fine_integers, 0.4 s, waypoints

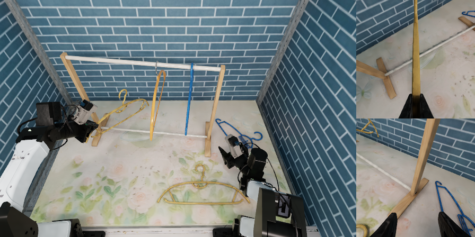R 340 -289 139, 88 39 -26, 44 -87 20, 54. L 364 258 259, 66 -42 -62, -59 -81 -8, 10. Camera -135 -65 881, 65 -1 -76, -1 -100 1
33998,-28855,13911,-22835,-7408,-18304,5408,36351,25755,25867,25142,-8709,12555,1014

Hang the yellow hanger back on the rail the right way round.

31683,-26178,14550,-20882,-10443,-16841,4730,32539,24511,23299,22795,-12091,12614,0
